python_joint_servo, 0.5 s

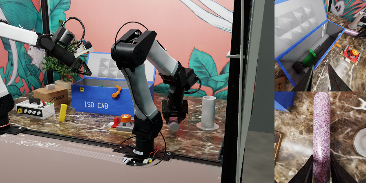R joints -21 68 33 -31 -17 -37, 243 -340 40, 43 16 -89, 33 -95 -1, 38. L joints -38 73 55 -20 8 6, 301 68 193, 55 -56 -62, -71 -70 1, 38. Camera -973 -642 518, 90 34 -27, 35 -94 0
right.servo_j([-0.373, 1.178, 0.575, -0.544, -0.303, -0.641])
right.gripper.move(0.038)
left.servo_j([-0.667, 1.274, 0.952, -0.344, 0.145, 0.108])
left.gripper.move(0.038)

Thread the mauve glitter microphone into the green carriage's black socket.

right.servo_j([-0.384, 1.165, 1.135, -1.168, -0.354, -0.811])
right.gripper.move(0.000)
left.gripper.move(0.039)
